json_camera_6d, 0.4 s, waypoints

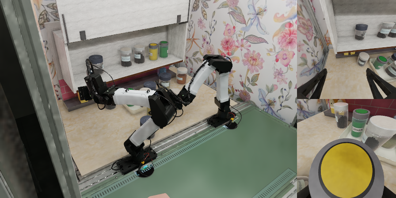R 29 66 1358, -73 19 66, 53 -47 71, 68. L -294 -55 1161, -42 -26 87, 90 -23 37, 91. Camera 866, 0 -84 -54
{"right": {"position": [0.029, 0.066, 1.358], "rotation": [-0.442, -0.863, -0.244, 0.525, -0.469, 0.710], "gripper": 0.068}, "left": {"position": [-0.294, -0.055, 1.161], "rotation": [-0.107, -0.938, -0.329, 0.899, -0.233, 0.371], "gripper": 0.091}}

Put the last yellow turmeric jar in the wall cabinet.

{"right": {"position": [0.039, -0.003, 1.337], "rotation": [-0.418, -0.875, -0.244, 0.544, -0.456, 0.705], "gripper": 0.048}, "left": {"position": [-0.269, -0.052, 1.175], "rotation": [-0.109, -0.938, -0.328, 0.898, -0.234, 0.372], "gripper": 0.092}}
